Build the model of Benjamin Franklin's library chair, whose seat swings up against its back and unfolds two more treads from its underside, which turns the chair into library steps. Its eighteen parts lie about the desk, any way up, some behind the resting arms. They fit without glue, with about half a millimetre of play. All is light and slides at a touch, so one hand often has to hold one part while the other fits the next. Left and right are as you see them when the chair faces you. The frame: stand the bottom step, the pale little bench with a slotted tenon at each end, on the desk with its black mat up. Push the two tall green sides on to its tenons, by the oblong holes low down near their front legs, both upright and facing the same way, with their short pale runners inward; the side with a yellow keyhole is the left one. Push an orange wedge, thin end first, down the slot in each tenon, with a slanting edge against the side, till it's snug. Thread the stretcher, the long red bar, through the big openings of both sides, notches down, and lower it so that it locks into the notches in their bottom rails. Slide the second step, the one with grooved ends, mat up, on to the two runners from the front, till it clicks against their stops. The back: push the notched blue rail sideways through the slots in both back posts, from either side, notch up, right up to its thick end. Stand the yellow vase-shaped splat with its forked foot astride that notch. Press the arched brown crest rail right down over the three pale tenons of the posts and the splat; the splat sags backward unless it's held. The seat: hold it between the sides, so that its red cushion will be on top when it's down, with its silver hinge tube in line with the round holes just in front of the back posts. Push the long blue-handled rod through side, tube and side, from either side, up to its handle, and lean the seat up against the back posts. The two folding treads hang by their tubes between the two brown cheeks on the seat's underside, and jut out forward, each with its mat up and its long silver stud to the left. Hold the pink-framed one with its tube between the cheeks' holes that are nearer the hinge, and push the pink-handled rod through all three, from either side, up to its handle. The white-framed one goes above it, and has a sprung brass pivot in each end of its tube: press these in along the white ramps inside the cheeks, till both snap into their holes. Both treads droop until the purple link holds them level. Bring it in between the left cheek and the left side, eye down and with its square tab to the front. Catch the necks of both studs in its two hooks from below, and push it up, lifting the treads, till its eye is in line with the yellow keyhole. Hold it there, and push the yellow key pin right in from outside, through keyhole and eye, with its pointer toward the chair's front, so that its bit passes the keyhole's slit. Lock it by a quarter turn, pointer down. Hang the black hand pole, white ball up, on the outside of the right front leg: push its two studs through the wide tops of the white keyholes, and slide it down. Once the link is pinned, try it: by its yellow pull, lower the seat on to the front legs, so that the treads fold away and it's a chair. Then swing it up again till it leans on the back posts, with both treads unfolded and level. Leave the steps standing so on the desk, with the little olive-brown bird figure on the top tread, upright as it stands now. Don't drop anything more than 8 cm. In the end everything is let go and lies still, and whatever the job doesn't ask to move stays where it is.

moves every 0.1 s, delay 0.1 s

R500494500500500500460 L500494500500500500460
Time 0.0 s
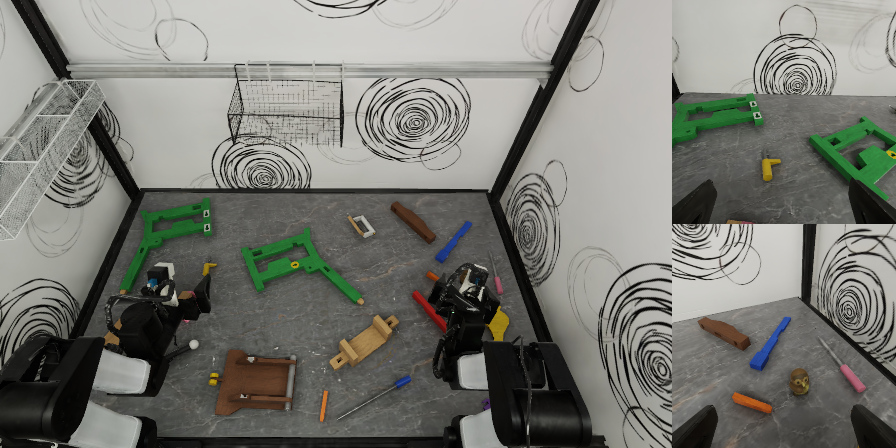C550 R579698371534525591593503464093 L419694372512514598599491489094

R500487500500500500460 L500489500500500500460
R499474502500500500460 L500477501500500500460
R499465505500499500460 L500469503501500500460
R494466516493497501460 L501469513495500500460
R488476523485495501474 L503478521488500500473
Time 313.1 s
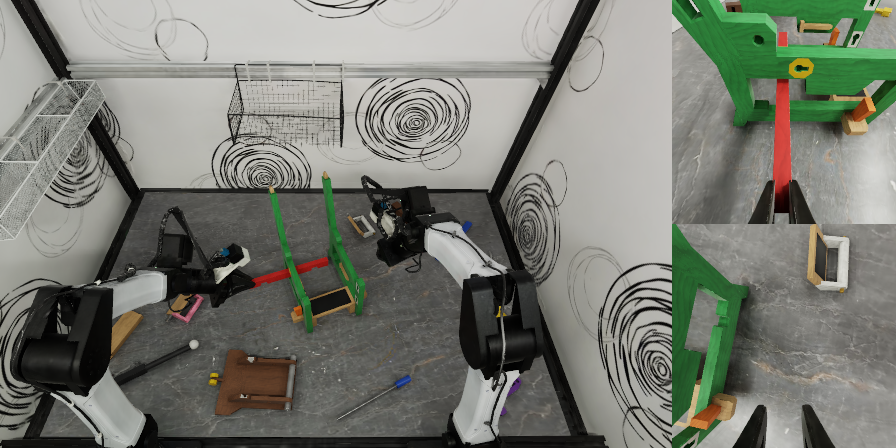C550 R533698390470588538584506554024 L455704373580552528536496407012

L498503509502498502490
L498503509502498502490
L497504509502498502490
L497504508502499503490
L497504508502499503490
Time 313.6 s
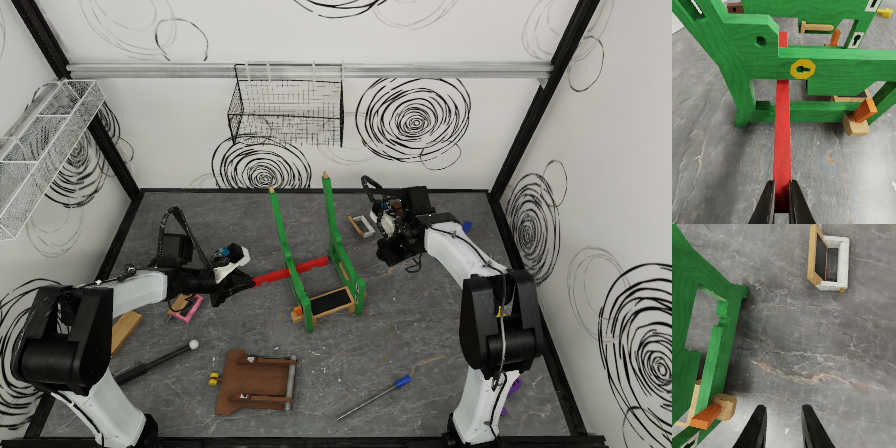C550 R533698390470588538584506554024 L455704374580552529536496407012

L498504508502499503490
L497504507502498502490
L497505507501498502490
L497505507501499503490
L498505507501499503490
L498505507501499503490
L497505506501498503490
L497506506501499502490
L497506506
L498505506
L498505505
L498505506
L498505506
L498505506
L498505506
L498504506
L498504506
L498504506
L498504506
L498504506
L498504505
L499502504
L499501503
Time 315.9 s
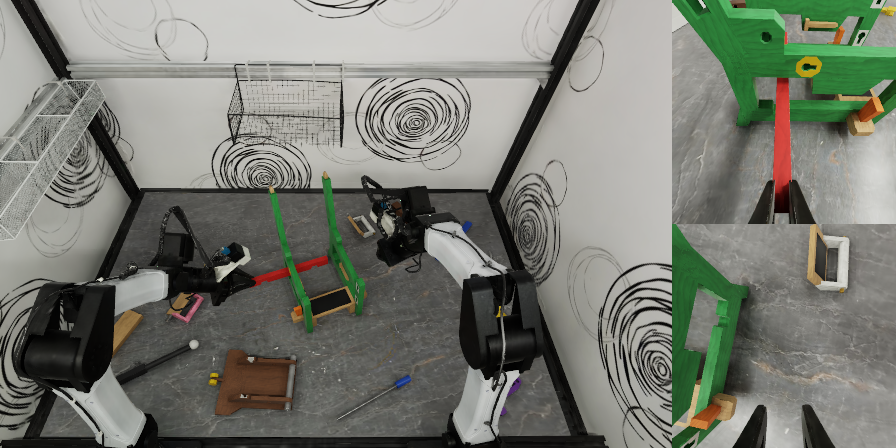C550 R533698390470588538584506554024 L455705374580553529537496407012

L499500503
L499500503
L499500503
L502500504
L505501505
L509501507
L513501508
L514501509
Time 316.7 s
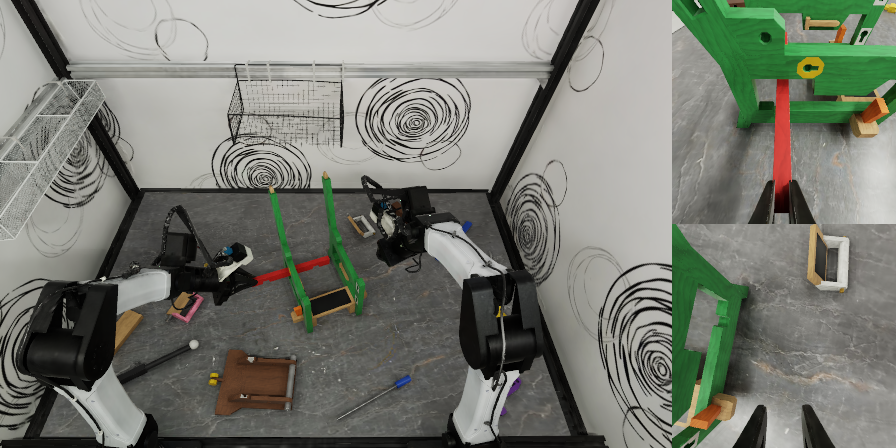C550 R533698390470588538584506554024 L457705375580553529536497407012

L513501511
L512500511
L512500511
L513499511
L513499511
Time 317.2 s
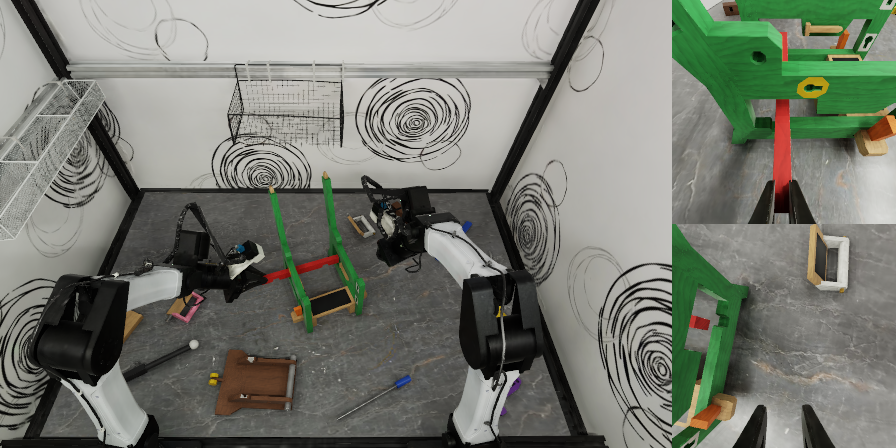C550 R533698390470588538584506554024 L463706377580553528535497406012

L512500510
L511501510
L508501509
L507502508
L506502508
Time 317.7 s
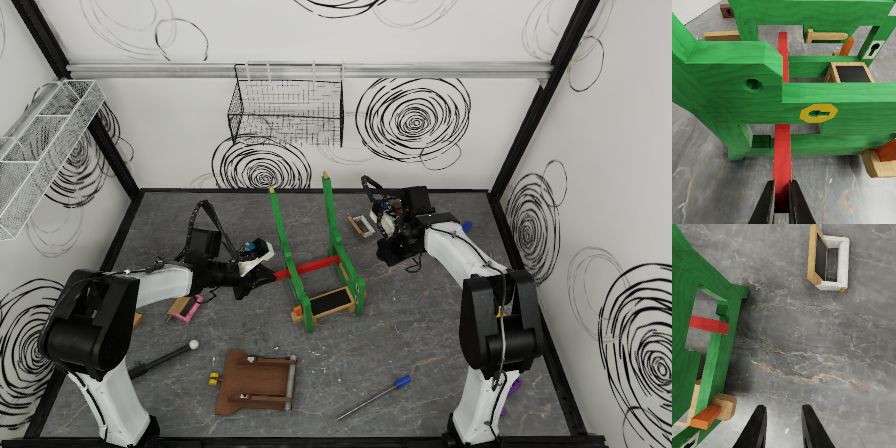C550 R533698390470588538584506554024 L467707379580554528535497407012

L506502508
L506502507
L504502507
L503501506
L501500506
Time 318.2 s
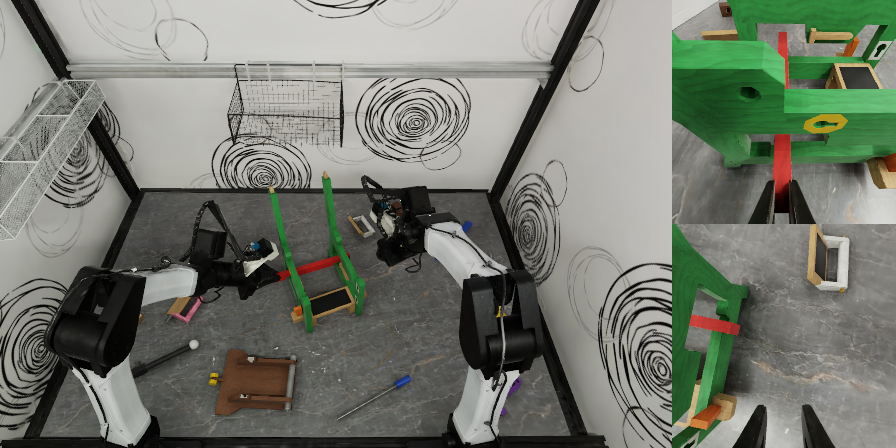C550 R533698390470588538584506554024 L469708380579554528536497407012

L501499505
L501499505
L500499505
L500499504
L500499504
L500499504
L500499504
L500499504
L500499504
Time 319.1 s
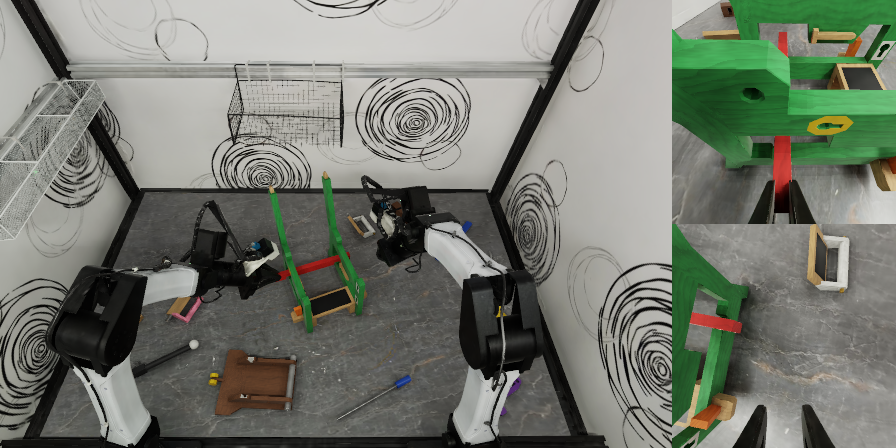C550 R533698390470588538584506554024 L470708381579554529536497407012

L501500503
hold
hold
hold
hold
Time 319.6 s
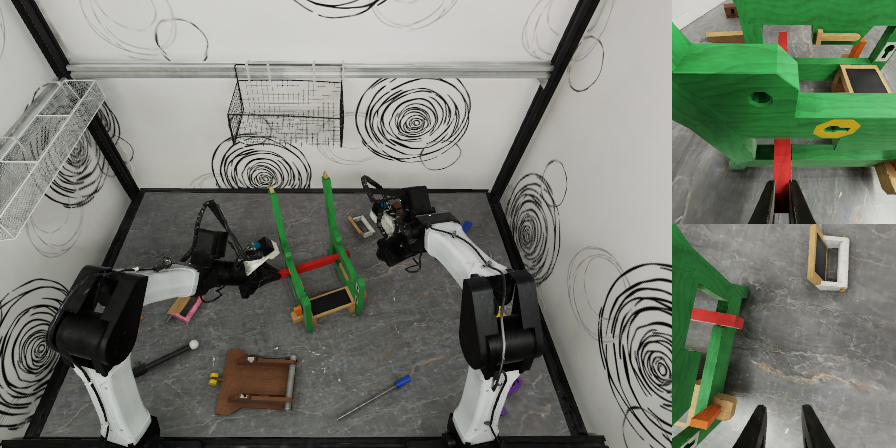C550 R533698390470588538584506554024 L470708382579553530537498407012

L501501500
L501502500
L502504500
L502505500
L502505500
L501504500
L500502500
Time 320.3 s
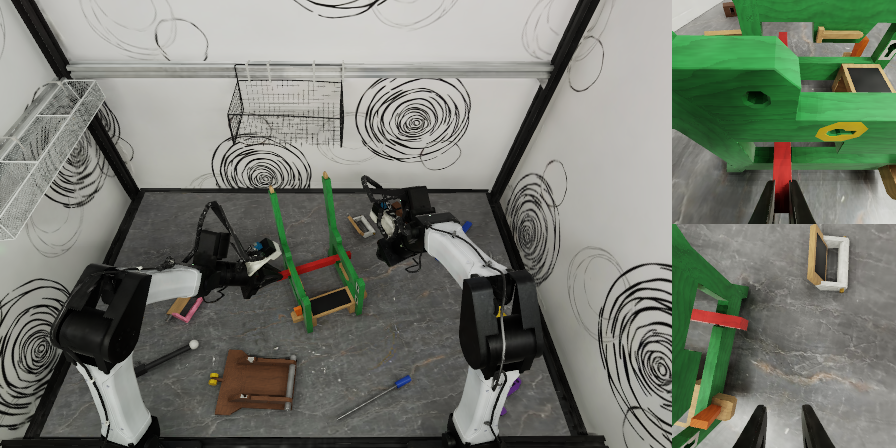C550 R533698390470588538584506554024 L471710382579553530537498407012

L500501499
hold
hold
hold
hold
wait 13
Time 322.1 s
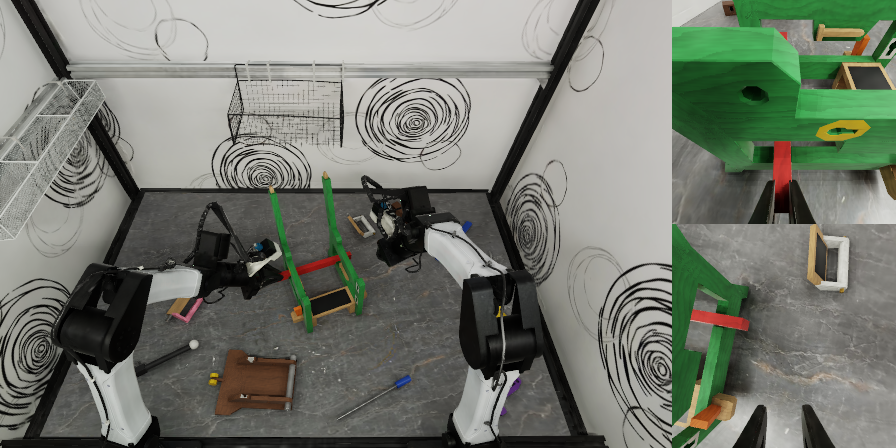C550 R533698390470588538584506554024 L471710382579553530537498407012

hold
L501501500501500499490
L501503500502500498490
L501503500
L501502501
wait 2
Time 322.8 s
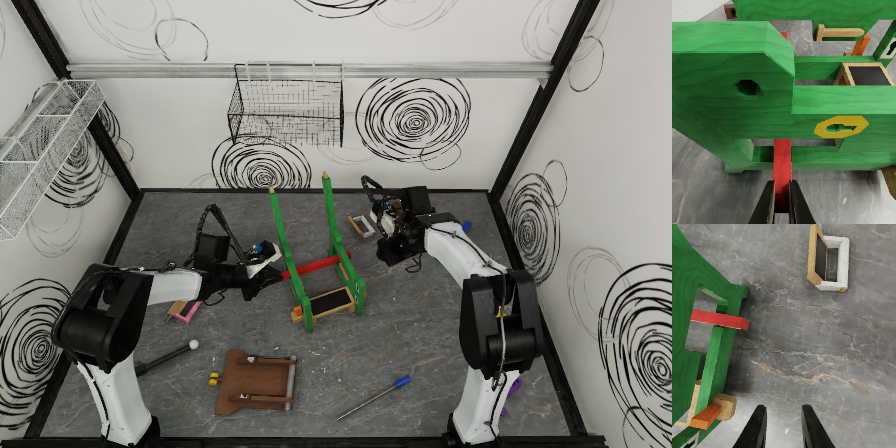C550 R533698390470588538584506554024 L471710382579552532538499407012

L501502500
L501502500
L501502500
L501502499
L501503499
L501503499
L501503500
L501503499
L501503499
L501502499
L501502499
L501502499
L501502499
L501502499
L501502499
L501502499
hold
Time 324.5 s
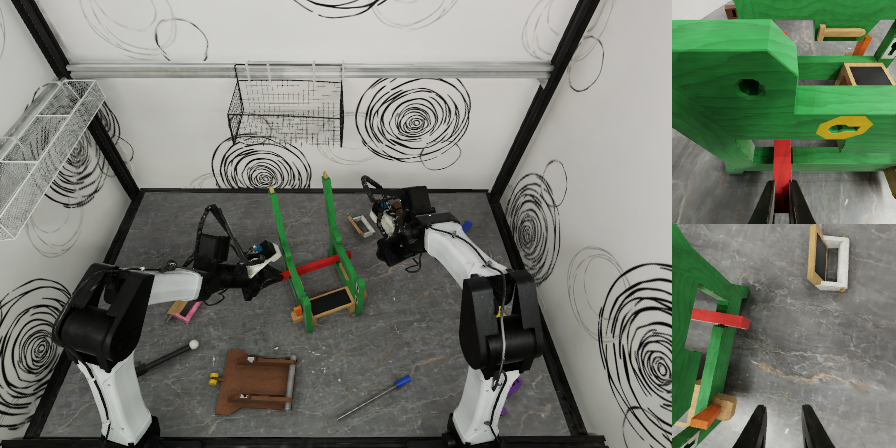C550 R533698390470588538584506554024 L471711382579552532538499407012

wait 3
L500501500
L501502500
L500504500
L500505500
L500506500
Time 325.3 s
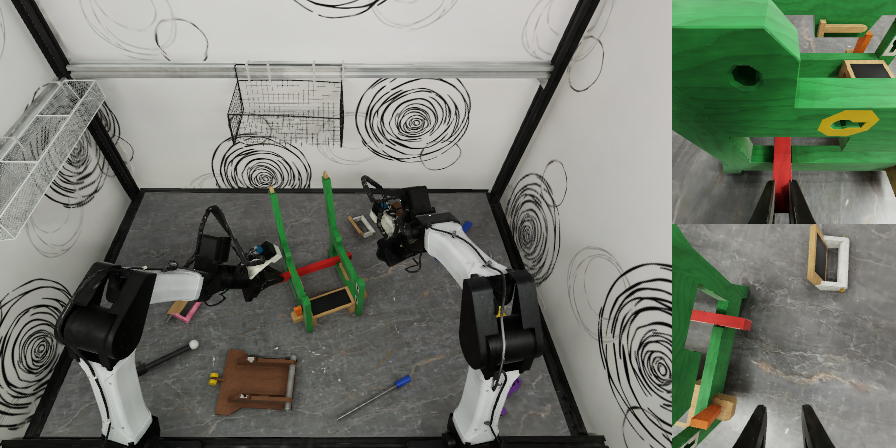C550 R533698390470588538584506554024 L471712382580552531537499407012

L500507500
L500507499
L499507499
L499508499
L499508499
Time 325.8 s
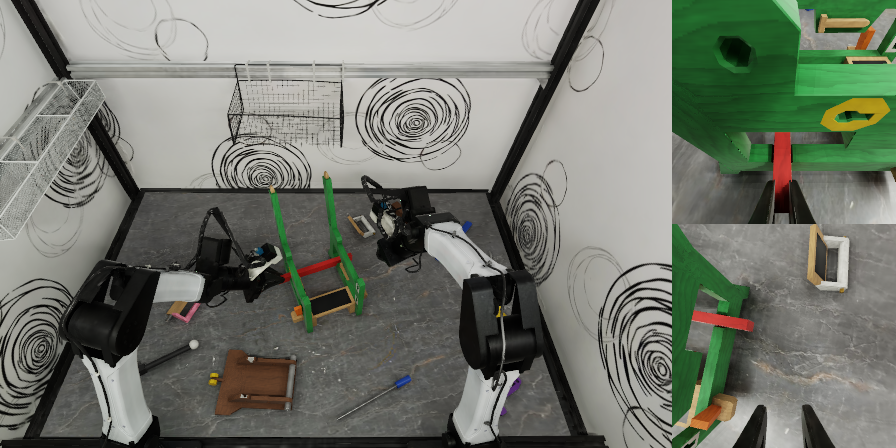C550 R533698390470588538584506554024 L471713382580551531537499407012

L498507499
L498506498
L497509497497499502490
L496511496496499502490
L496512495495498503490
L496512495495498503490
L496512495495498503490
L496512495496498503490
L496512495496498503490
L496512495496499503490
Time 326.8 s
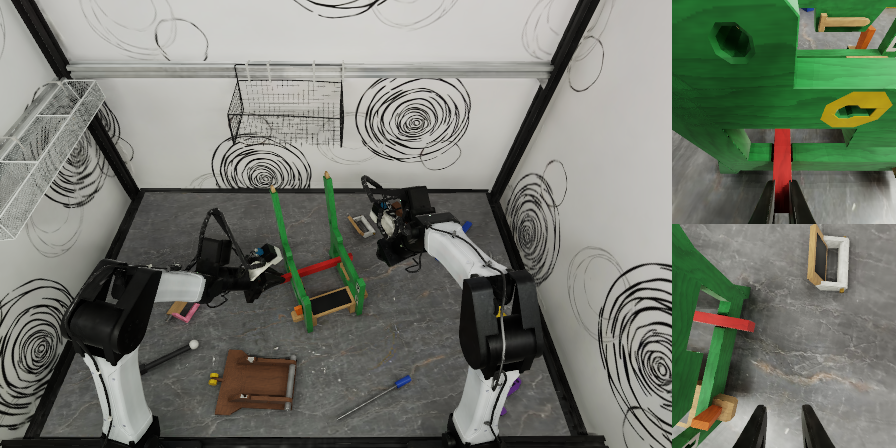C550 R533698390470588538584506554024 L471714382581550531537500407012

L496512496495499503490
L496510496496499502490
L496508496496499502490
L496509496496499502490
L497509496496499502490
L497509496496499502490
L497509496496499502490
L496509496496499502490
L496509496496499502490
L497508496497499502490
L497508496496499502490
L497508496496499502490
L496508496497499502490
L497508496496499502490
L497508496496499502490
L497508496497499502490
L497508496497499502490
L497508496497499502490
L496509496496499502490
L497508496496499502490
L498504498498499502490
L500500500499500501490
L500499501
L501497502500500500490
L501497501500500500526
L501497502500500500526
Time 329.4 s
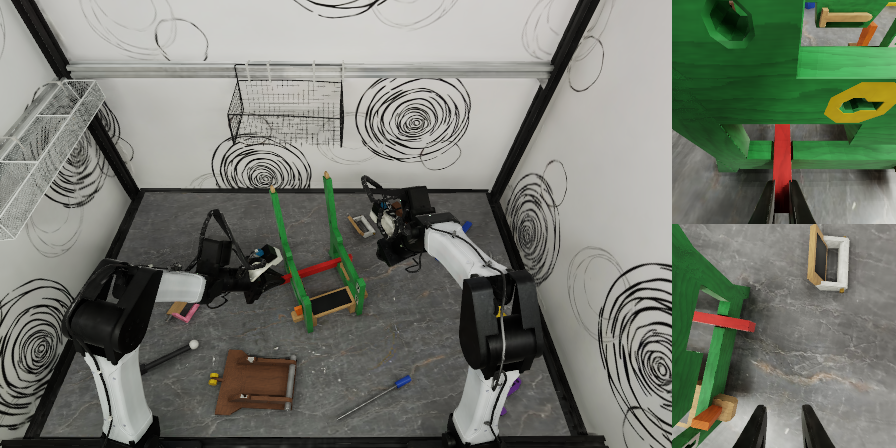C550 R533698390470588538584506554024 L471715382580551531537499407014

L501497502500500500522
L501496503
L501495504
L501494504
L498492503
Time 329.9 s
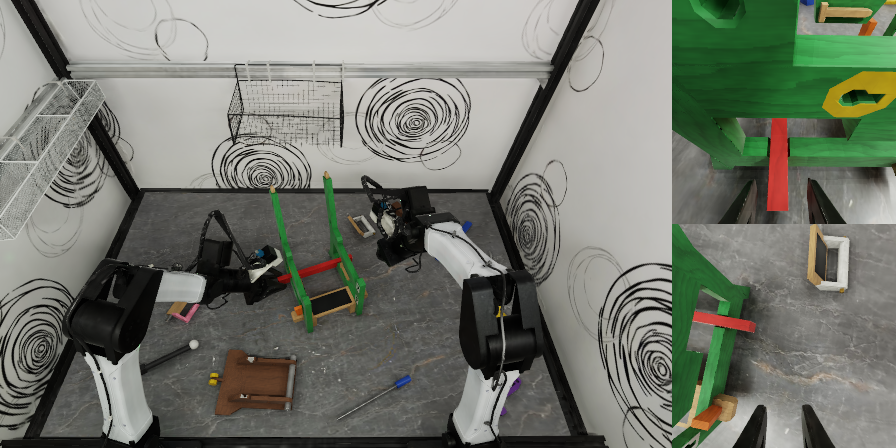C550 R533698390470588538584506554024 L471716381580552530537497407037

L494490502
L490487500
L489484498503500499500
L488481499504501499500
L489478498505501499500
L491476499506502498500
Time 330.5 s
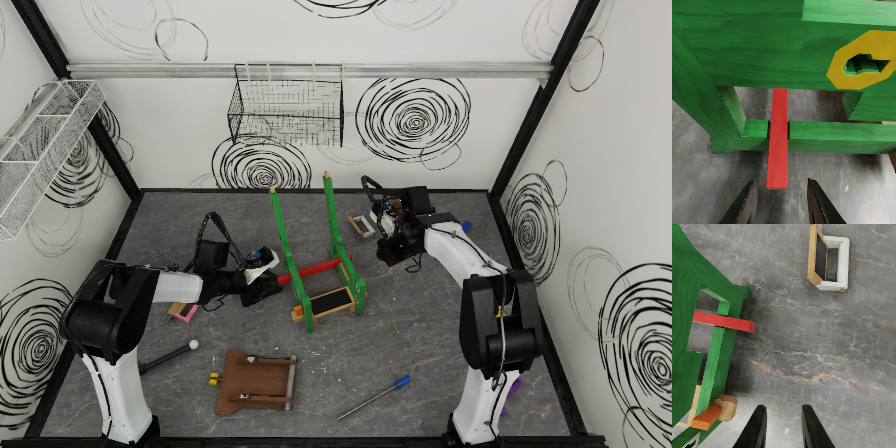C550 R533698390470588538584506554024 L468717380579554529538494408037

L492477498506502498500
L493479499506502498500
L493480499505502498500
L493479499505502498500
L495479499506502498500
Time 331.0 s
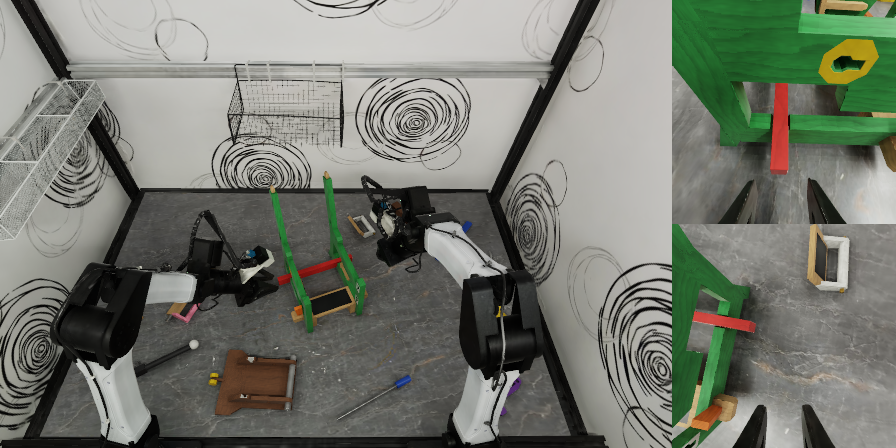C550 R533698390470588538584506554024 L466715379579554530538495408037

L497480500506502498500
L498482500506502498500
L499483501505502498500
L498483501505502498500
L498483501506502498500
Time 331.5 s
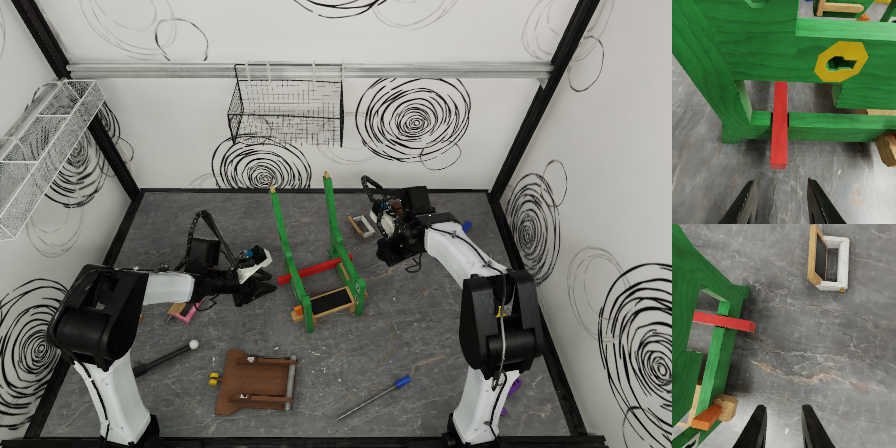C550 R533698390470588538584506554024 L465714379579553529538495408037

L498482502506501498500
L499482502506501499500
L499482503506501498500
L499482503506501498500
L499482503506501498500
L499482503506501498500
L499482503506501498500
L499482503506501498500
L499484503506501499500
L499489502504501499500
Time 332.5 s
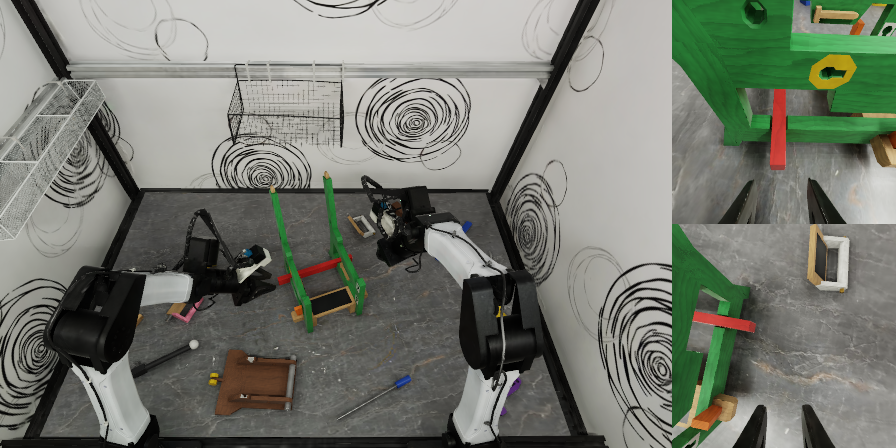C550 R533698390470588538584506554024 L465712379580552530537496407037

L499496501
hold
hold
hold
hold
L490500503499497503532
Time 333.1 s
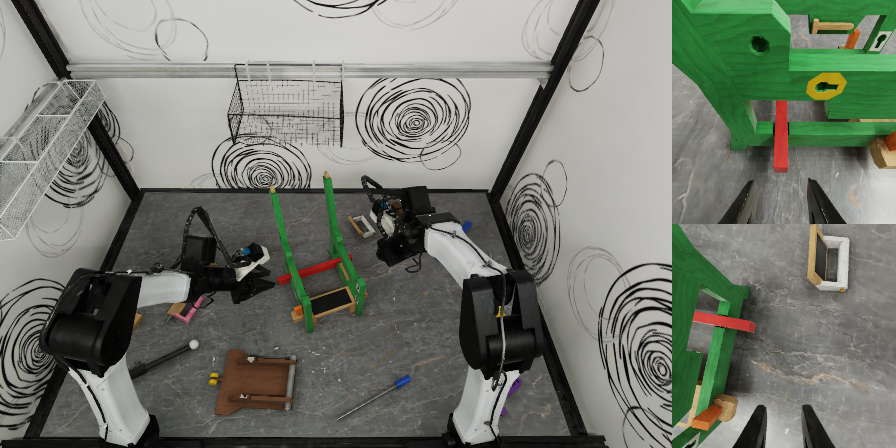C550 R533698390470588538584506554024 L465710379580551531537498407037

L479501505497493505532
L461502507493487509517
L449502508491482513500
L434503503488478518500
L425503498485475521500
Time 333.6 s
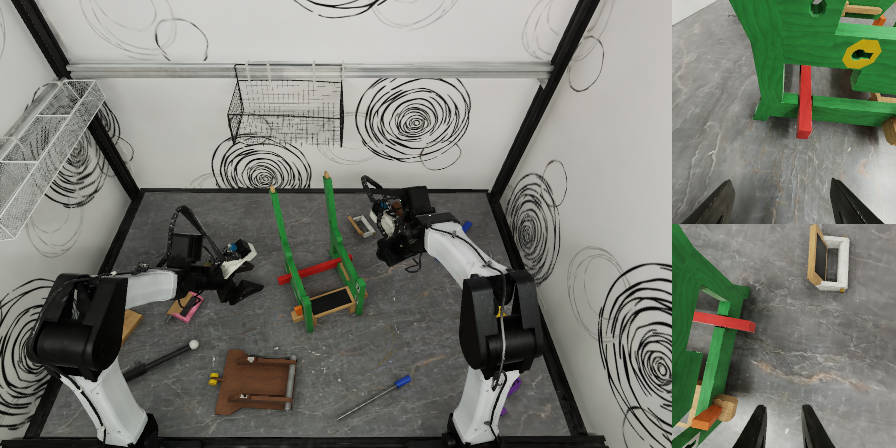C550 R533698390470588538584506554024 L453710381573558537548495412069

L419503489482475523500
L417504481479475523500
L416506473476476524500
L416508468473476524500
L416508466471478524500
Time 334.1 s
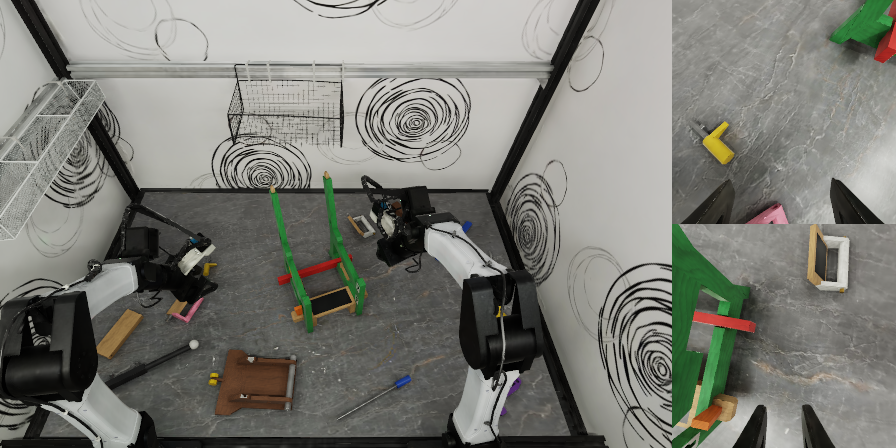C550 R533698390470588538584506554024 L422709378543579543575495434069

L417507465469480524500
L422506462469483522500
L429509459467485520500
L440511454468488516500
L448508455469490514500
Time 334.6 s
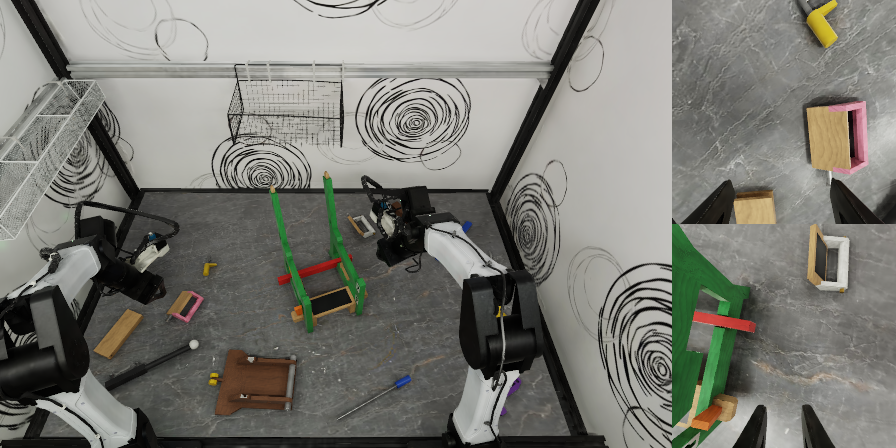C550 R533698390470588538584506554024 L391708369513596525590499457069

L461511461475494511500
L472516469479496509500
L485521477484498506500
L491523484489499504500
L495518489492500503500
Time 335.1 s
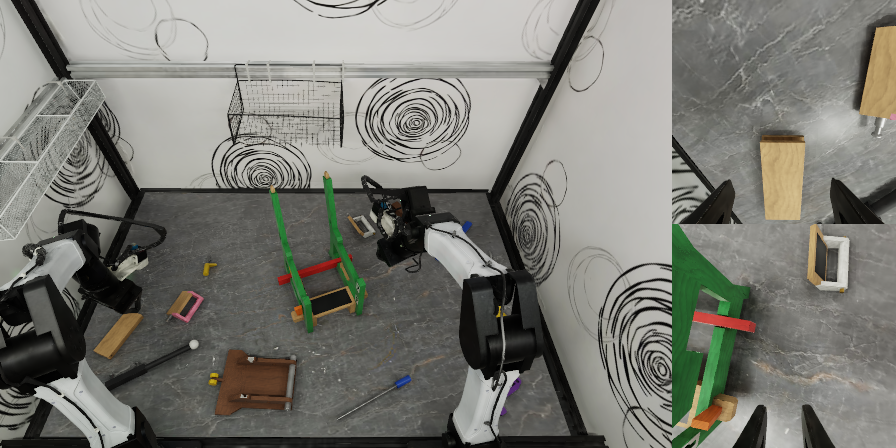C550 R533698390470588538584506554024 L379711360502600506593501464069

L496514489493500502500
L496511492493500502500
L496510492493500502500
L497510492493500502500
L497509492493500501500
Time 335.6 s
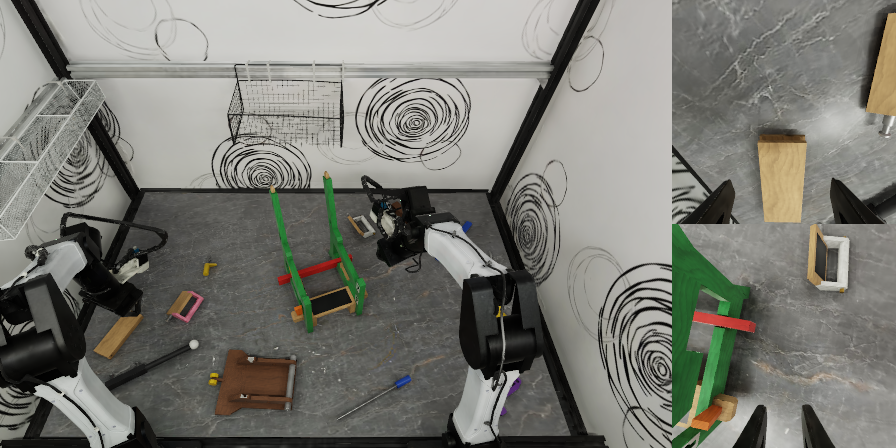C550 R533698390470588538584506554024 L379713359501600505593501464069

L497509492494500501500
L497509492494500501500
L497509492494500501500
L497509492494500501500
L498509493494499501500
L498509492494499501500
L498509492494499501500
L498509492494499501500
L498509492494499501500
L498509492494499501500
L498508493494499501500
L499505494495500501500
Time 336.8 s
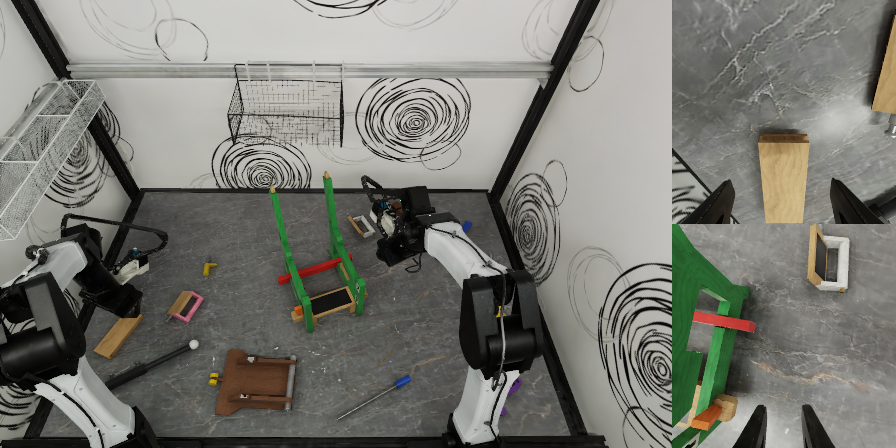C550 R533698390470588538584506554024 L378714359500600503593501464069

L499502496497500501500
L500500498
L500499498
L501499498
L501499498
L501499498
L501499498
L501504498
L501508499
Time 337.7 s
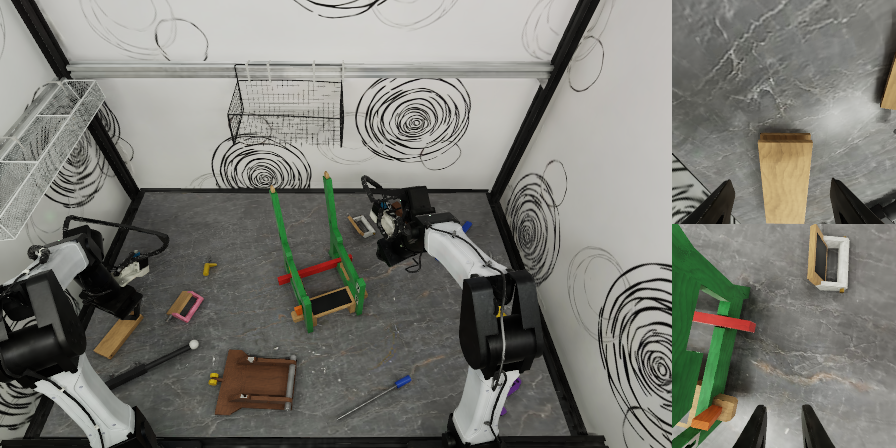C550 R533698390470588538584506554024 L377715358499600501593501464069

L502513499
L502516499499499499500
L501515501
L500512503
L500511503
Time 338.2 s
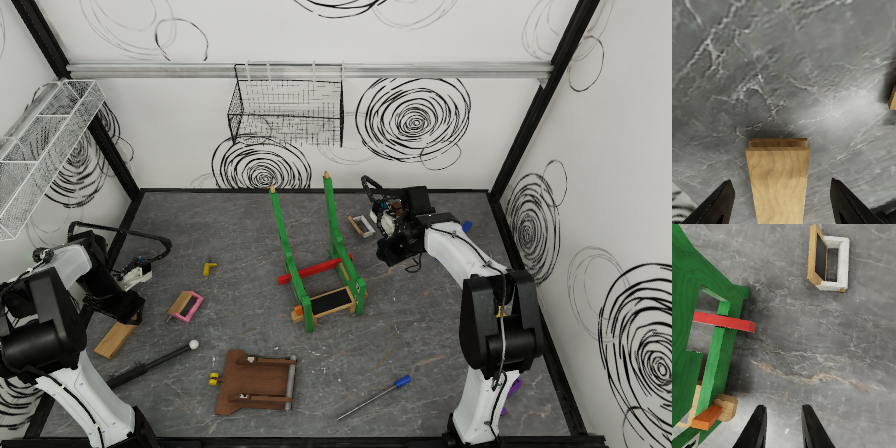C550 R533698390470588538584506554024 L378719357500600498593499464069

L500511502
L500510502
L500509502
L500509502
L500507502
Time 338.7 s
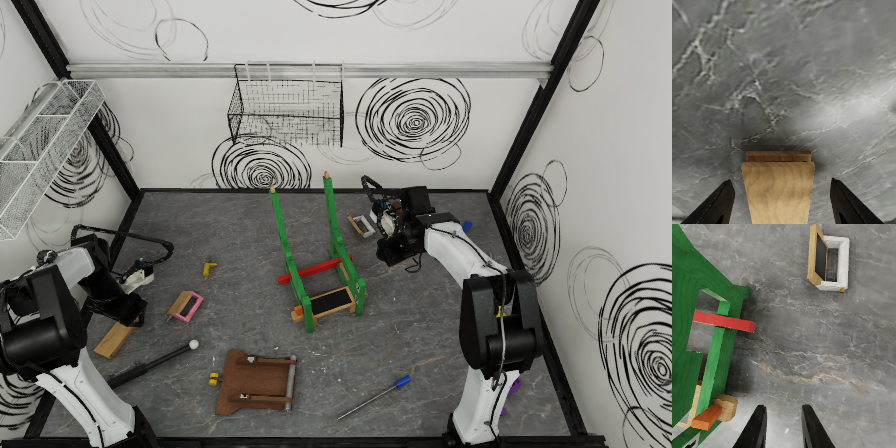C550 R533698390470588538584506554024 L378722357500600498593499464069

L500506502
L500503502
L500503501
L501502501
L501502501
L501502501
L501502500
L501502501
L501502501
L501502501
L501502501
L501502501
L501502500
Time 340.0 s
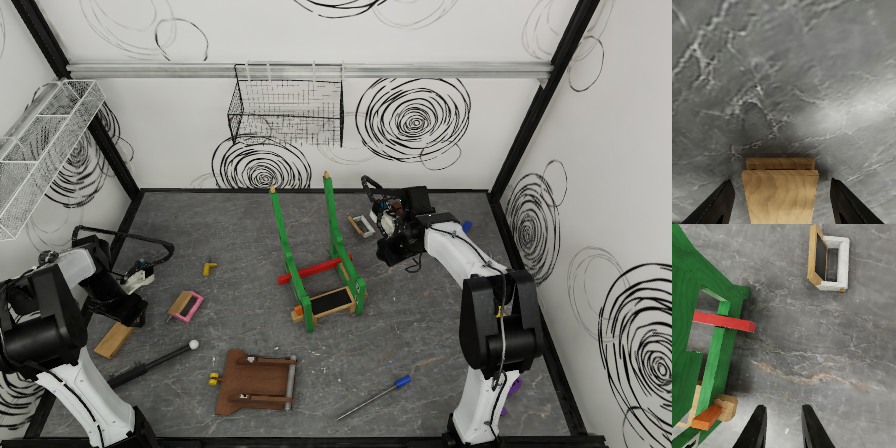C550 R533698390470588538584506554024 L378723357500600499593499464069

L501502500
hold
hold
hold
L501501500500500500460
L501501500500500500460
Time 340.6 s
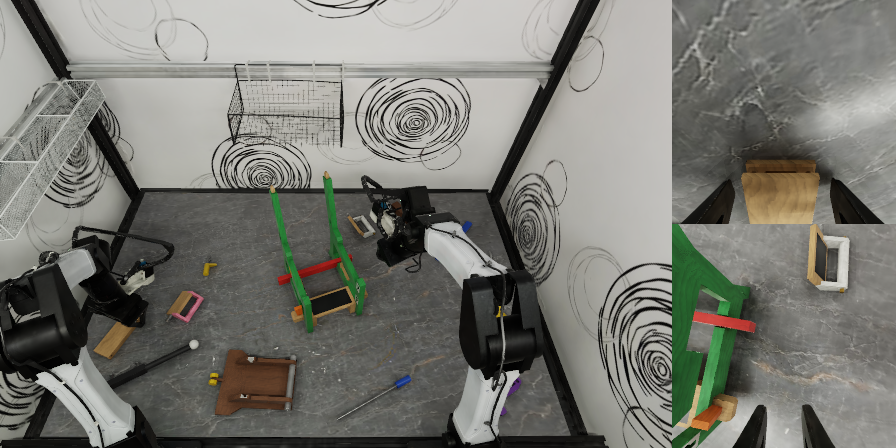C550 R533698390470588538584506554024 L378724357500600499594500465060

L501500500500500500460
L501500500500500500460
L501500500500500500460
L501500500499500500460
hold
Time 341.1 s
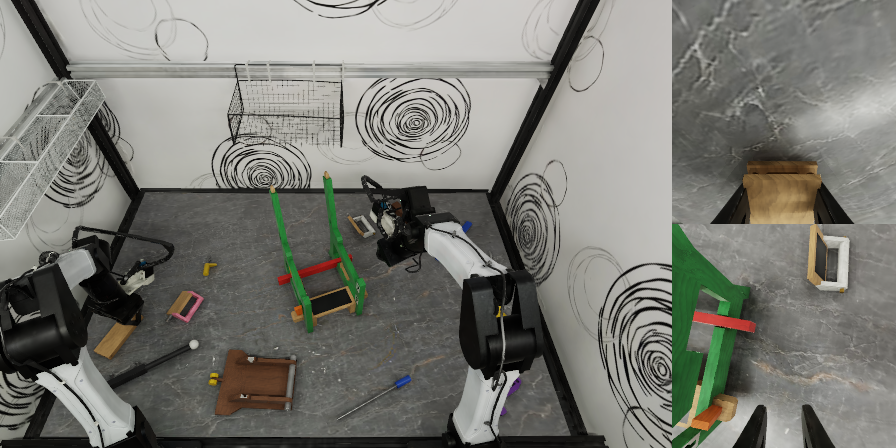C550 R533698390470588538584506554024 L378724357500600499594500465043

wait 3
R504491495503496503540 L500488501
R509482490505491506540 L500477501501500500490
R514466480512483511528 L513465514510505499490
R520450474518477515507 L526457528519510498490
R510439469526471516500 L545447542531516495490
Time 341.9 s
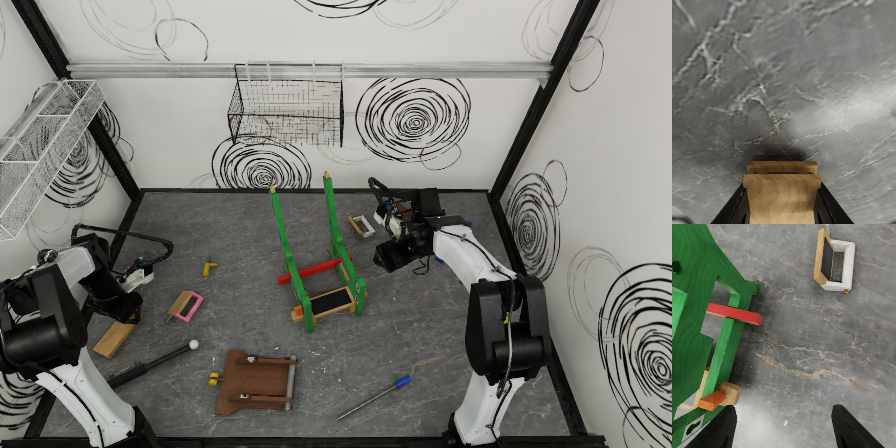C550 R536695387462584539580508560068 L379721358500600500593500464043

R495436468532465516500 L559443549539521493490
R467445470535461513500 L567442546542525491490
R449452476537459511500 L570440544543527490490
R435456478539459510500 L572435538544529489490
R427457477541459509500 L573429532545530489490
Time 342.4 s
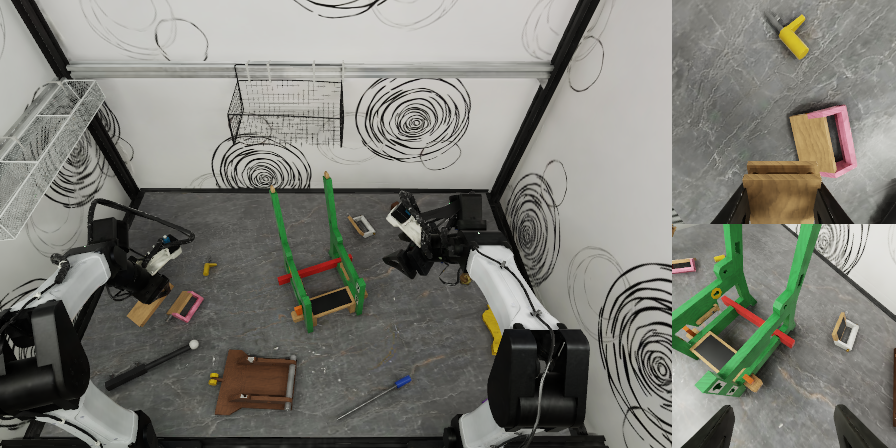C550 R533675377434560545551491585069 L402704371514592537582510444043

R428455470542461510500 L575425521545532489490
R432452466543463511500 L576421513545533489490
R438451458543464512500 L575420501545534489490
R442451453543464513500 L574419491545534489490
R447454445542465514500 L571419479545535489490
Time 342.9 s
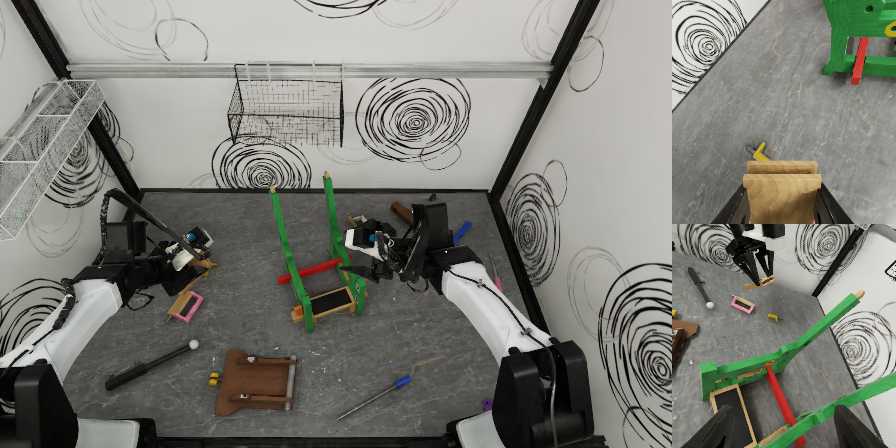C550 R506662365410533529511453588069 L430684375544565562560529426044

R452456439542465515500 L569418470545536490490
R461460436540467516500 L563420458545536490490
R468462435539469516500 L560422449545536490490
R477467440535473516500 L553427438545536489490
R483472443532476515500 L548430431545537489490
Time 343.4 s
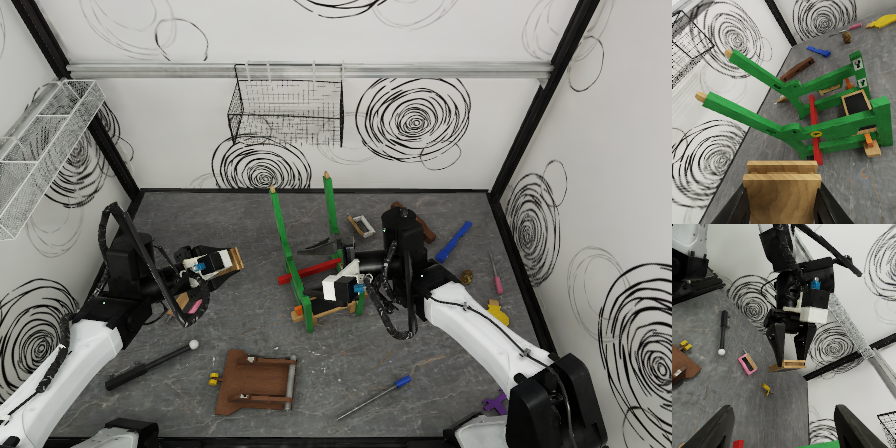C550 R488649343401511497490419557069 L455662361576531557534556424044

R484479454525481513500 L538437426544535490490
R482485463519486510500 L532443423543534490490
R482491476512492507500 L522452426540530491490
R483496486507496504500 L516460429537528492490
R489500497504500502500 L509468439532523493490
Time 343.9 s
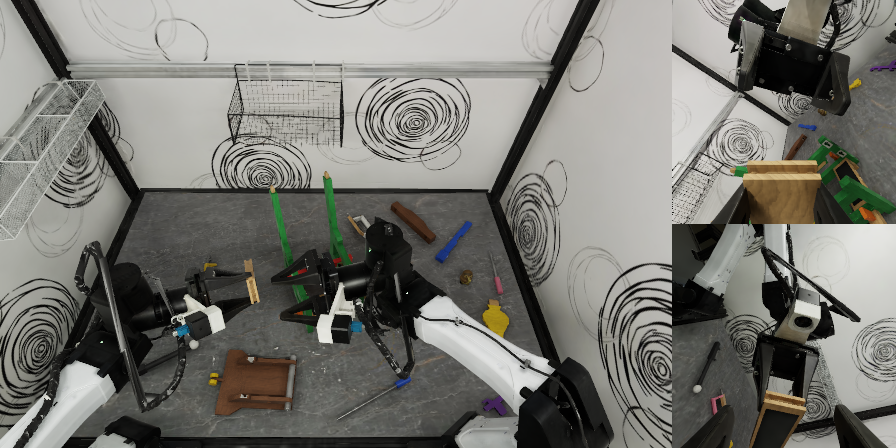C550 R480642327403501476491406532069 L470646335596502527514581442044

R493502502 L505474446529519494490
R497502505501503500500 L502480457524514494490
R498501505 L500483465520511495490
R498501504 L498486477516507496490
R498501504 L498488485513504497490
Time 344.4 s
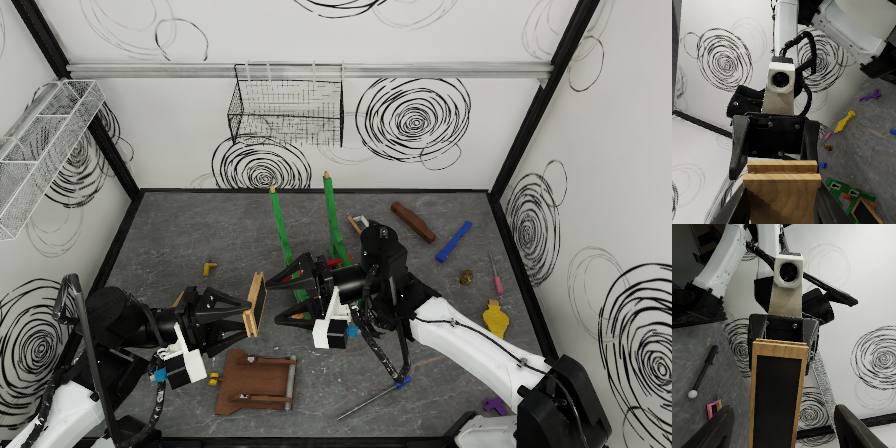C550 R478642326403500474491405531069 L473640319600493505508591459044

R498501504 L498490489510502497490
R498501504 L498491491509501497490
R498501504 L497492492509500497490
R498501503 L497492492508500498490
R498501502 L497492492508500498490
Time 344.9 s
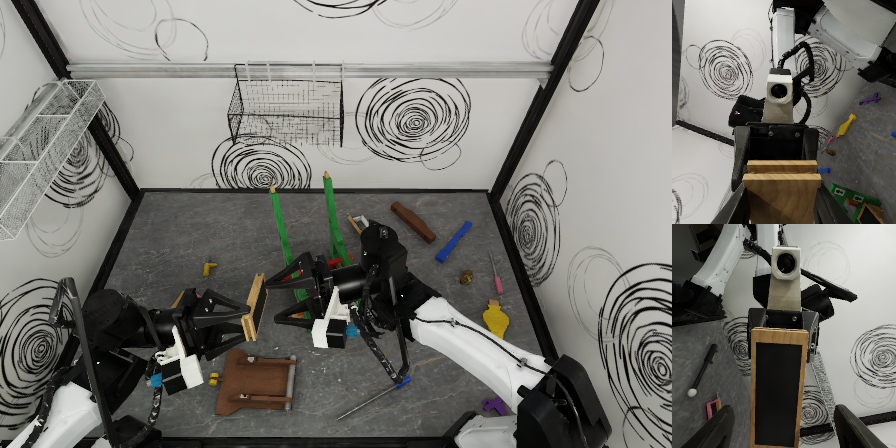C550 R478642327403500475492405530069 L473640317600493503508592462044

R498500501 L498491493508500498490
R499500501 L498492493507500498490
L498492493507500498490
L498492493507500498490
L498492494507500498490
L498492494507500498490
L498492493507500498490
L497491493507500498490
L497491493507500498490
L498492494507500498490
L498492493507500498490
L498492493507500498490
L497491493507500498490
L498492494507500498490
L498492494507500498490
L498492494507500498490
L497491493507500498490
L497491493507500498490
L497491493507500498490
L498491493507500498490
L498492493507500498490
L498492494506500498490
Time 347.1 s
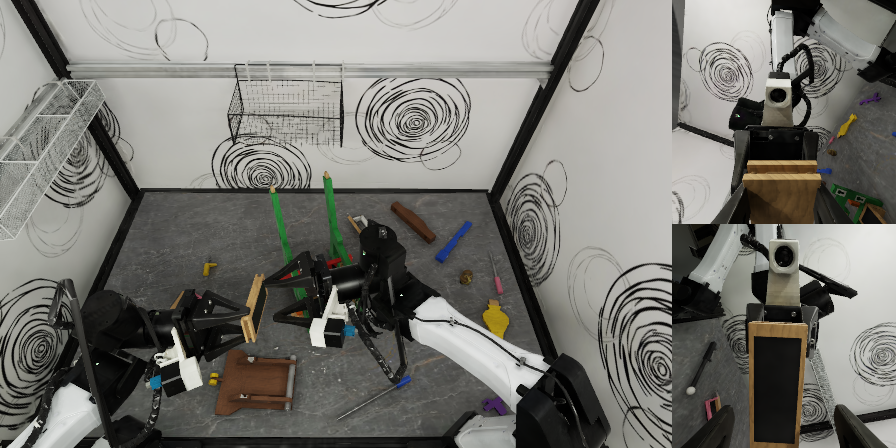C550 R477643327403501476492405530069 L472639317600492502508593463044

L498493496505500498490
L498494496505500498490
L498493496505500498490
L498493495505500498490
L499494495505500498490
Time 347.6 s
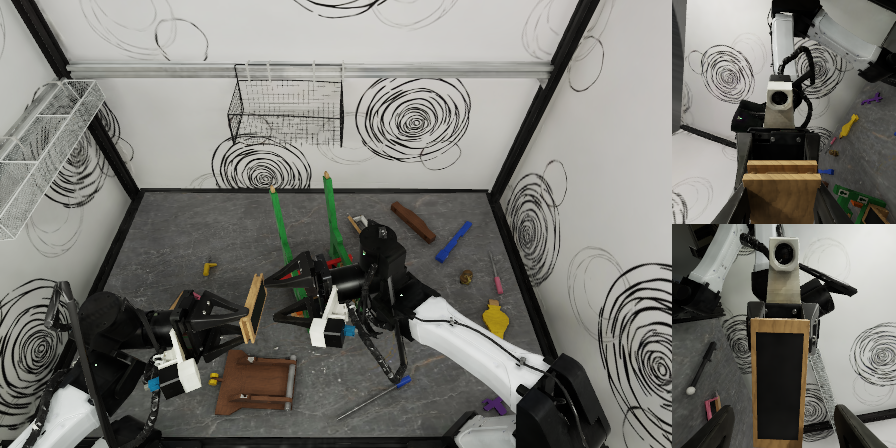C550 R477643327403501476492405530069 L472639316600492502508593465044

L499494495505500498490
L498494496505500498490
L498494496505500498490
L498494496505500498490
L498494496504500498490
L498494496504500498490
L498494495504500498490
L498495495504500498490
L499495495504500498490
L499495496504500499490
L499495496504500499490
L498495497504500498490
L498495496504500498490
L498494496504500498490
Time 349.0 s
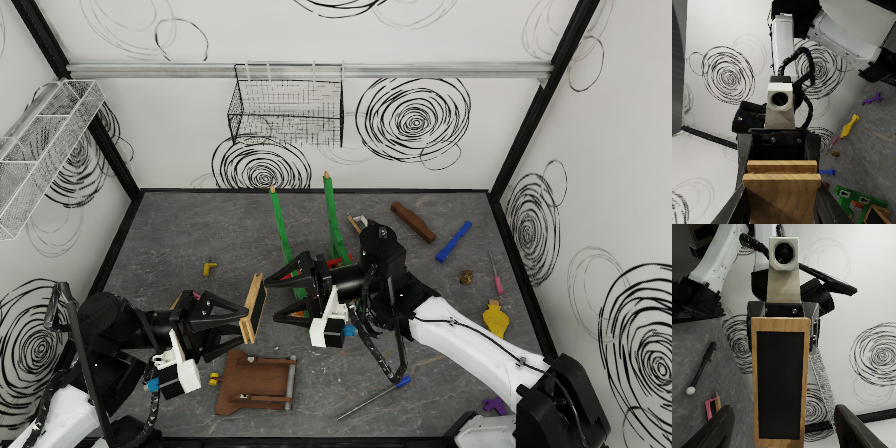C550 R477643327403501476492405530069 L472639316600492502509594466044

L498495495504500498490
L498495496503500499490
L498495496503500499490
L499495496503500499490
L499495496503500498490
L498495496504500498490
L498495496504499498490
L498495496504500498490
L499495496503500499490
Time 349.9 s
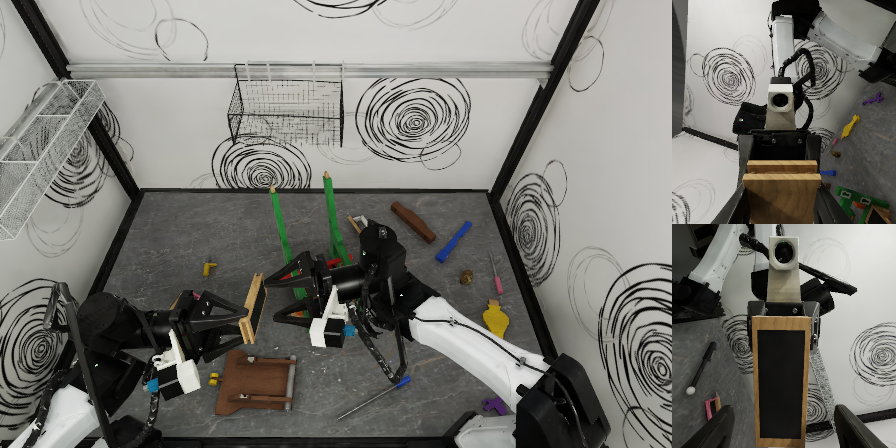C550 R477643327403501476492405530069 L472638316600491501509594466044

L499496497503499499490
L498495496503500499490
L498495497504499498490
L498495497504499498490
L499494496504500498490
L498495497504499498490
L498495497504499498490
L498494497504499498490
R498501499 L499495497503499499490
R495502499499500501500 L499495497503499499490
R492503498498501501500 L498495497504499498490
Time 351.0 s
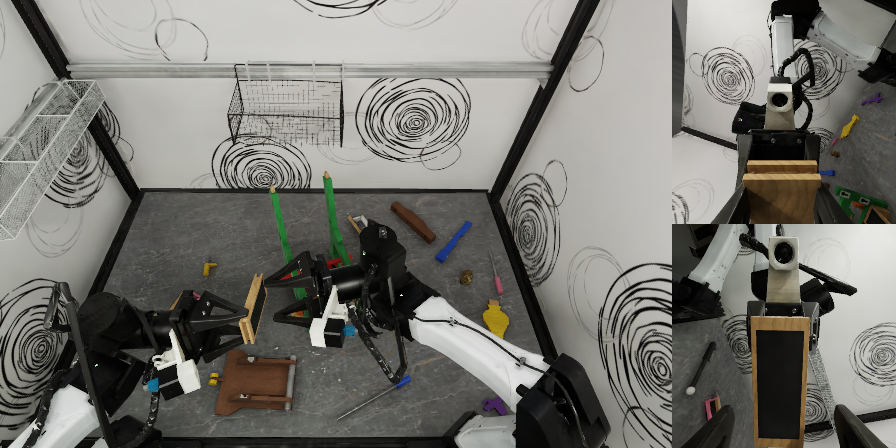C550 R477642327403500476492405530069 L472639316600492501508593465044

R490504497497501501500 L498495498504499498490
R489505497496501500500 L498494498504499498490
R489507498496502500500 L498494497504499498490
R489508499496502499500 L498494497504499498490
R490507499497502499500 L499495497504499498490
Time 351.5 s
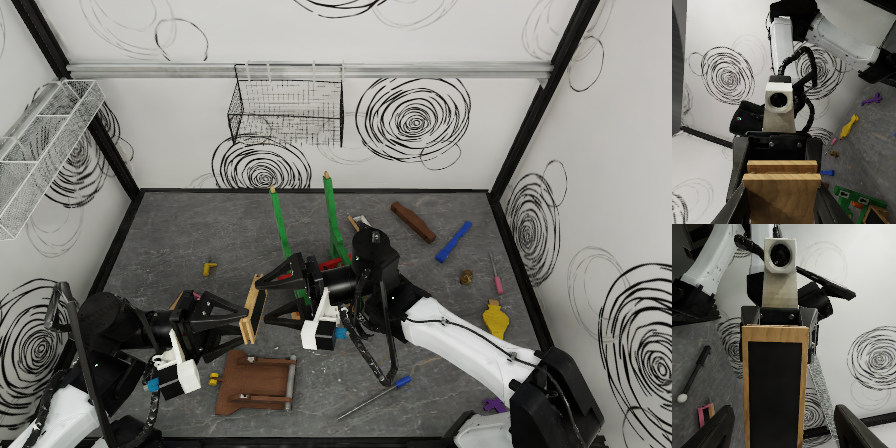C550 R474642326403498476494405530069 L472639316600492501508593465044

R492507499497502499500 L499495497504500498490
R492505499497502499500 L498495497504499498490
R492504499497501499500 L498494497504499498490
R492504499497501499500 L498494497504499498490
R493503500497501499500 L499496498503499499490
